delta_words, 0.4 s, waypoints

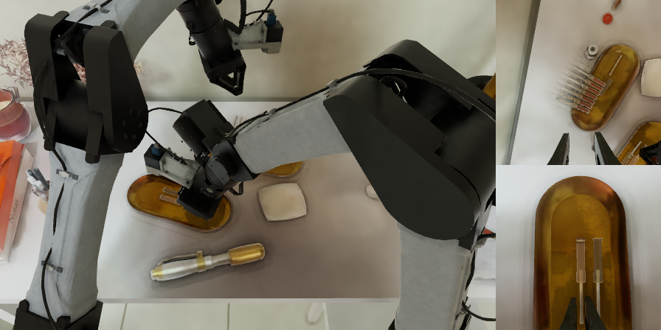R -109 551 350, -48 86 17, 33 1 94, 10. L -23 418 527, 32 94 7, 24 -1 -97, 25. Camera 573, 0 78 62, 100 0 0

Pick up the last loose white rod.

R left 2 up 37 away 6 tipaway 4 tipleft 4 open 11 L right 0 open 1
